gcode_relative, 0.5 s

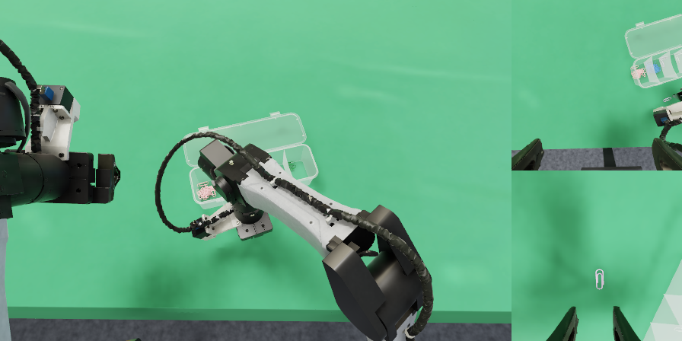R 275 24 47, -5 -4 -100, 94 32 -6, 33. L 272 269 301, 46 -1 -89, -2 -100 0, 93. Camera 49 13 779, 44 0 -90, 1 -100 0

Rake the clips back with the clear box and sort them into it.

T1 G91 G1 X0.1 Y-0.1 Z-16.1 A0.0 B-0.3 C0.1 S32.9
